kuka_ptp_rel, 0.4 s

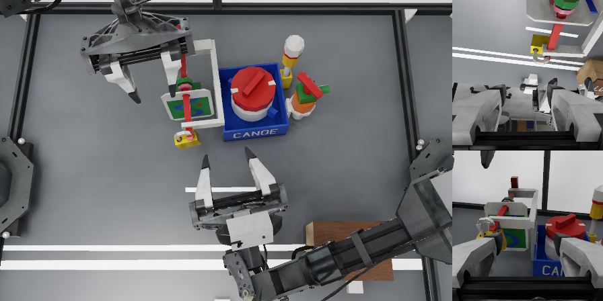R joints 22 37 5 -80 97 130, 24 -11 169, 98 21 -5, 21 -98 0, 60. L joints 31 8 -3 -28 94 -70, 108 100 240, -47 -11 -87, 21 -98 2, 46. Camera -158 -16 821, 29 1 -96, 0 -100 -1

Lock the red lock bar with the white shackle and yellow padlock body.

R: PTP_REL {A1 -0.13, A2 0.00, A3 -0.07, A4 -0.08, A5 -0.08, A6 -0.07}
R: GRIP(61.1)
L: PTP_REL {A1 -0.06, A2 0.13, A3 -0.17, A4 -0.01, A5 0.04, A6 -0.07}
L: GRIP(46.1)
